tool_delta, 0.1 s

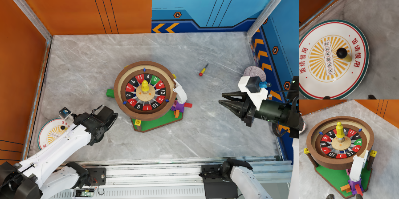R 231 501 194, -77 45 46, 52 2 85, 20. L -313 735 149, -70 67 23, 53 28 80, 37. Camera 837, 0 93 36, 100 0 0

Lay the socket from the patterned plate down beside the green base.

R500500500500500500501 L478494523495525470499
